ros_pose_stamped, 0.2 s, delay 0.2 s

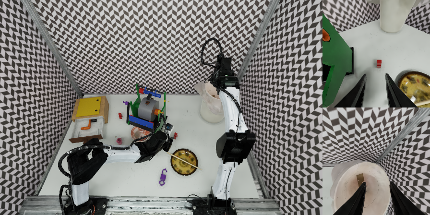R 556 -392 337, 75 -43 -50, -22 -88 43, 50. L 333 -100 91, 70 -50 -52, -59 -81 -2, 41. Camera -103 -68 887, 63 2 -78, 1 -100 -1
right_pose: {position: {x: 0.5555, y: -0.3920, z: 0.3375}, orientation: {x: 0.867, y: -0.001, z: 0.432, w: 0.248}}
right_gripper: {position: 0.0501}
left_pose: {position: {x: 0.3329, y: -0.0997, z: 0.0912}, orientation: {x: 0.826, y: -0.276, z: 0.469, w: 0.145}}
left_gripper: {position: 0.0411}

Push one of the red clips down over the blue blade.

right_pose: {position: {x: 0.5554, y: -0.3918, z: 0.3376}, orientation: {x: 0.867, y: -0.001, z: 0.432, w: 0.248}}
right_gripper: {position: 0.0513}
left_pose: {position: {x: 0.3428, y: -0.1158, z: 0.0767}, orientation: {x: 0.822, y: -0.274, z: 0.474, w: 0.159}}
left_gripper: {position: 0.0400}
